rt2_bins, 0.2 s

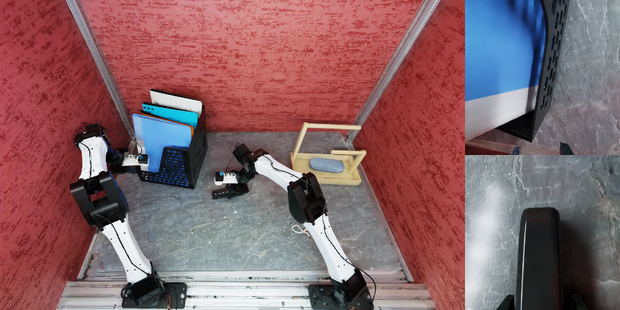R 387 69 22, -19 55 -81, 97 20 -9, 41. L 432 463 131, 26 -26 -93, -96 -1 -26, 28. Camera -110 66 895, 63 -1 -78, 0 -100 2

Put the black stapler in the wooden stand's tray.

0 128 128 127 128 128 128 148 128 128 128 128 128 128 179
